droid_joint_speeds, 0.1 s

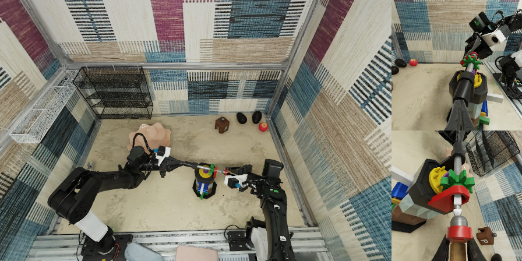R joints -14 44 28 -26 -62 -88, 230 -212 183, 57 76 -32, 67 -19 72, 21. L joints -30 96 39 57 61 1, 266 -13 198, 0 -100 0, -100 0 0, 0. Camera -132 -73 893, 64 -1 -77, -3 -100 -1

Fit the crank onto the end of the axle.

[0.03, -0.01, -0.01, 0.04, 0.02, 0.04, 0.89, 0.00, 0.00, 0.00, 0.00, 0.00, 0.00, 1.00]
